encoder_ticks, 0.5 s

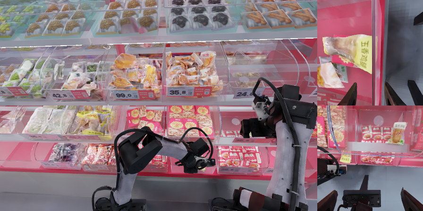R joints -22 62 91 -93 -10 -19, 185 -292 210, 46 0 -89, 0 -100 0, 92. L joints -60 111 62 -23 -6 36, 221 -83 -101, 27 -21 -94, -96 4 -28, 39. Camera -240 34 750, 74 5 -67, 2 -100 -6
1795,2756,3081,990,1937,1826,92,1369,3311,2758,1785,1974,2457,39

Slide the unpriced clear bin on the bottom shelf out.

1795,2756,3081,990,1938,1826,92,1366,3304,2737,1783,1989,2447,30
